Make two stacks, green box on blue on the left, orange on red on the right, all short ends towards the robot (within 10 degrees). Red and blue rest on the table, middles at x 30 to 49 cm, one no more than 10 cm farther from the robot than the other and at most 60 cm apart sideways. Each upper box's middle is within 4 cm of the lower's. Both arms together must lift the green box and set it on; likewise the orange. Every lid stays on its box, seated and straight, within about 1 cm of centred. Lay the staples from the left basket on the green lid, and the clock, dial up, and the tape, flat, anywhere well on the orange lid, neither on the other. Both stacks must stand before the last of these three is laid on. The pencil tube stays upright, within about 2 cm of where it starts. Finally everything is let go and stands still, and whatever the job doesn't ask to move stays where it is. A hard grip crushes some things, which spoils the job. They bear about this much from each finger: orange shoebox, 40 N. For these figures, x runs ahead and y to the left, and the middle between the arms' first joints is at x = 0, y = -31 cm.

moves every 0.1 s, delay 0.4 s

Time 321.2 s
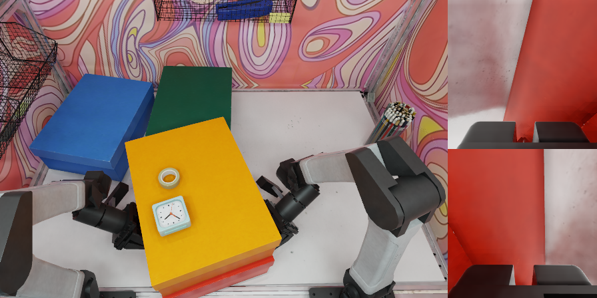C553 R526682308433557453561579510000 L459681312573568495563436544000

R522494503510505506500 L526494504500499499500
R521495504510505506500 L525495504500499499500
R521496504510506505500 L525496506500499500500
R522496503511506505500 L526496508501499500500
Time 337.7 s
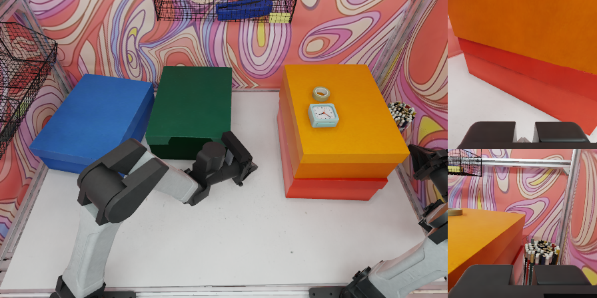C553 R621644370480488597597488519000 L521684374582526552553500415000

R496443507511503494500 L461501503510494511500
R498451505510503494500 L469499505509495509500
R495453507510503495500 L469499505509495510500
R491454509510503496500 L466500504509496511500
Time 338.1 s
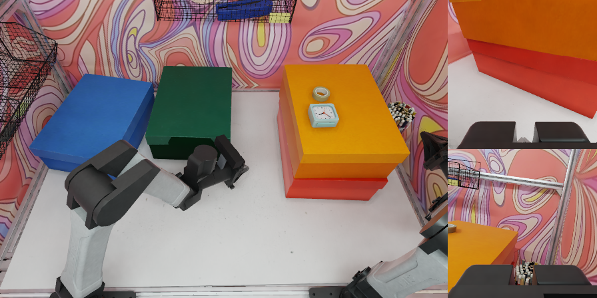C553 R621635371481482597597483516000 L515684373579528554554508417000

R486447510512502495500 L462500503510495512500
R491452506511503494500 L468500505509496510500
R488454507511503495500 L469500505509496510500
R483457509510502496500 L467501504509496510500
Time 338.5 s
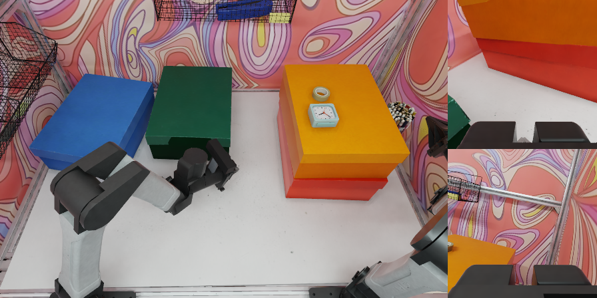C553 R618624374481475595597478513000 L507683372576529558555518418000

R477452511512502496500 L464501502509496511500
R485457506511503495500 L470501503507496510500
R483459505511504495500 L472500503507496510500
R478462507510504496500 L470500503508496510500
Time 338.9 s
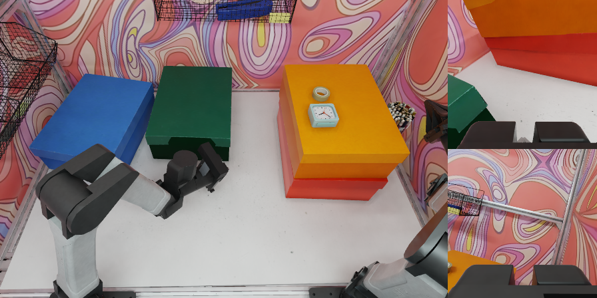C553 R612614378480468593596476513000 L500683372574529561555527421000

R470460509511502496500 L466502502508496511500
R480462504511503496500 L471502503507496510500
R480467503510504497500 L473502502507497510500
R475472504509505498500 L472500502508497510500
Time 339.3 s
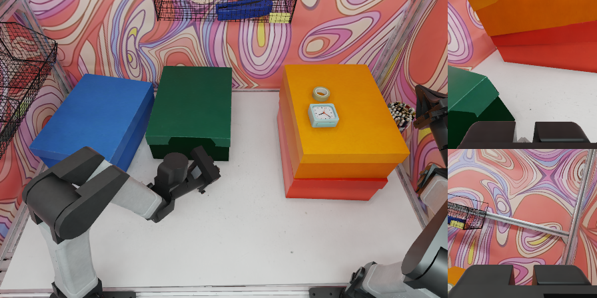C553 R603607381479463590596475512000 L493682371571529564554536424000

R465473505509503498500 L468501501508497511500
R479475501508505498500 L474502502506497510500
R482484500506506499500 L476501501506498510500
R478491500504505500500 L475501500506498510500
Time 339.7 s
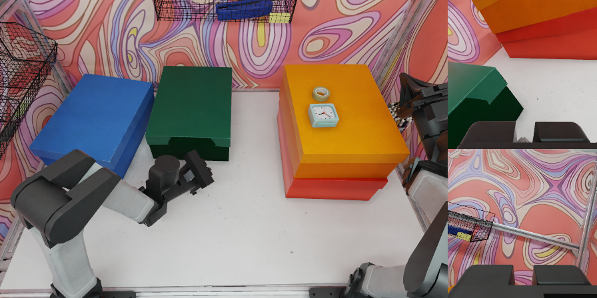C553 R590601385476457587596474513000 L486681371568530567552545427000

R467496501503504500500 L471502499507498511500
R479498499502505499500 L476503500505498509500
R480503499500506499500 L478503500506499509500
R478505499500506500500 L477503500506499510500
